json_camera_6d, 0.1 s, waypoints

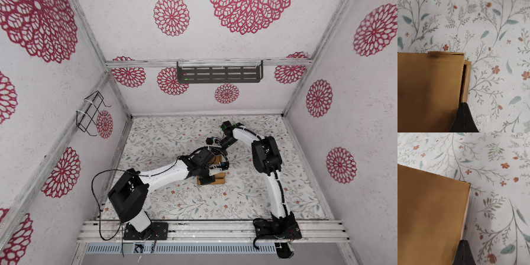R 72 134 977, -70 62 35, -23 -66 71, 0. L 73 227 839, 52 43 74, 16 80 -58, 0. Camera 891, -2 -63 -78
{"right": {"position": [0.072, 0.134, 0.977], "rotation": [-0.677, -0.416, -0.607, -0.232, -0.662, 0.713], "gripper": 0.000}, "left": {"position": [0.073, 0.227, 0.839], "rotation": [0.842, -0.415, -0.345, 0.159, 0.802, -0.575], "gripper": 0.000}}

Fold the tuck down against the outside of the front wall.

{"right": {"position": [0.069, 0.137, 0.975], "rotation": [-0.665, -0.445, -0.600, -0.247, -0.627, 0.739], "gripper": 0.001}, "left": {"position": [0.072, 0.187, 0.820], "rotation": [0.757, -0.607, -0.243, 0.185, 0.555, -0.811], "gripper": 0.001}}
